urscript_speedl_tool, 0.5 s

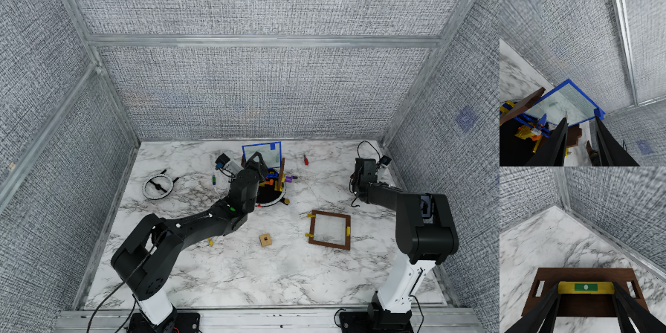R 468 811 582, 57 59 57, 71 -1 -71, 68. L 16 640 552, 16 9 98, 48 -88 0, 38. Camera 885, 0 78 63, 100 0 0

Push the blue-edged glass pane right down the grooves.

speedl(in_tool([-0.059, -0.088, -0.166, 1.09, 0.04, -0.62]), a=5) # right
rq_move(183) # right
speedl(in_tool([-0.088, 0.059, -0.011, -0.08, 0.19, -0.69]), a=5) # left
rq_move(150) # left
